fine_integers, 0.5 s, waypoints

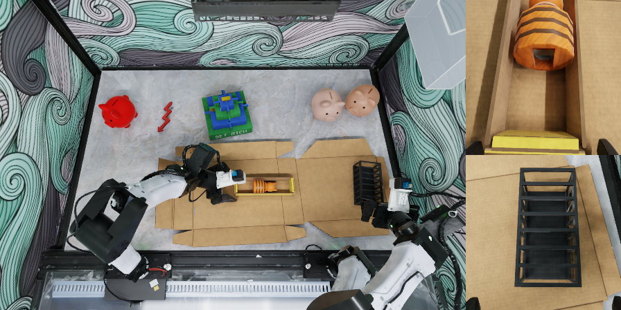R 175 -428 108, 61 -7 -79, -12 -99 0, 95. L 246 16 22, -1 -68 -73, -100 -6 7, 82. Camera 39 10 893, 35 0 -94, 0 -100 0
17501,-42796,10801,29327,-1859,10046,9541,24564,1605,2214,18433,-16896,6596,8179

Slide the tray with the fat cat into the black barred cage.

17420,-42752,10724,29263,-1831,10039,9600,24960,203,2614,17099,-16938,7836,8238
